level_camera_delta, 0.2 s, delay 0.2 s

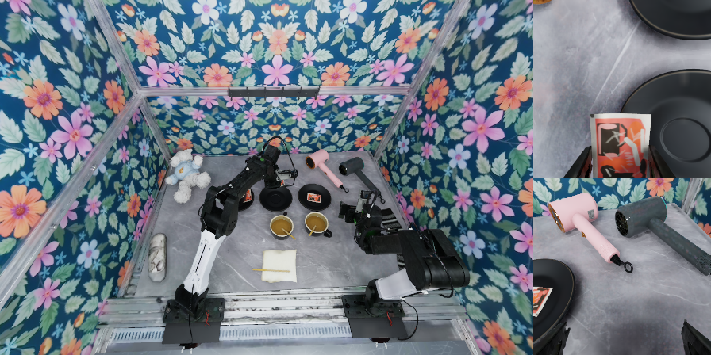R 379 796 503, 8 41 91, 99 3 -10, 96. L 51 793 630, 33 87 36, 8 35 -93, 44. Camera 876, 0 77 64, 100 0 0

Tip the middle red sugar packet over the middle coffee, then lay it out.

R500500500 L494536498494500513495
